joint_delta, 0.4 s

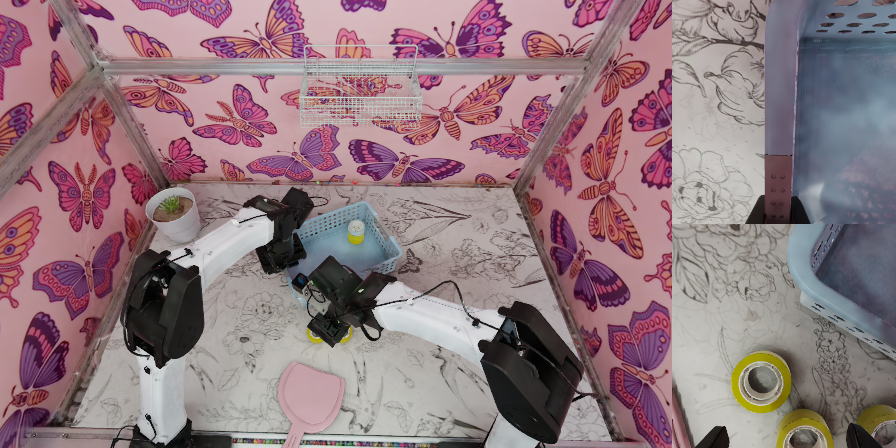R joints 51 103 70 -34 -2 -7, 257 22 75, 22 33 -92, 85 -53 1, 66. L joints -27 119 98 -63 -10 -53, 391 135 80, 18 9 -98, 45 -89 0, 12. Camera -52 -13 815, 62 2 -79, 2 -100 -1

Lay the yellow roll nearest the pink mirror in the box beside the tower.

R516521503515486487501 L500500500500500500488
